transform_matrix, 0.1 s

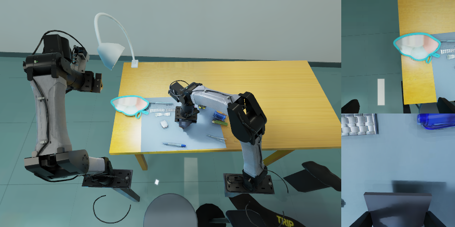R 281 -29 42, 1 2 -100, -4 -100 -2, 57. L 273 352 319, 47 1 -88, 0 -100 -1, 92. Camera -160 31 873, 50 1 -86, 4 -100 1
right matrix: 0.999 -0.042 0.013 0.281 -0.042 -0.999 0.018 -0.029 0.012 -0.018 -1.000 0.042; gripper: 0.057
left matrix: 0.884 -0.004 0.468 0.273 -0.008 -1.000 0.006 0.352 0.468 -0.009 -0.884 0.319; gripper: 0.092

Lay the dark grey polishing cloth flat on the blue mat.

right matrix: 1.000 0.000 -0.009 0.277 0.000 -1.000 -0.001 -0.025 -0.009 0.001 -1.000 0.016; gripper: 0.051
